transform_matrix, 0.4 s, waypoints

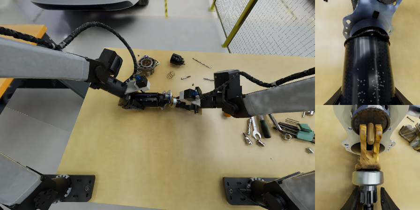R 305 -84 21, 17 85 -49, 97 -6 23, 35. L 307 69 26, -13 -74 -66, -99 7 11, 63. Camera 100 2 450, 41 1 -91, 1 -100 -1
right matrix: -0.168 0.970 0.175 0.305 0.516 -0.064 0.854 -0.084 0.840 0.234 -0.490 0.021; gripper: 0.035
left matrix: 0.037 -0.991 -0.126 0.307 -0.673 0.069 -0.736 0.069 0.739 0.112 -0.665 0.026; gripper: 0.063

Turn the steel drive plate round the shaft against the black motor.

right matrix: -0.168 0.970 0.175 0.305 0.517 -0.064 0.853 -0.084 0.839 0.234 -0.491 0.020; gripper: 0.006
left gripper: 0.052
